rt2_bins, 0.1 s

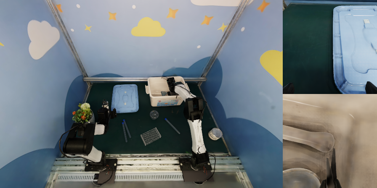R 547 -268 39, 32 -31 -89, 16 -91 38, 8. L 382 312 70, 87 9 -48, 10 -100 -1, 96. Camera -119 50 884, 64 -1 -77, -1 -100 0

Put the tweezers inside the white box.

0 128 128 129 128 128 128 248 128 128 128 128 128 128 0
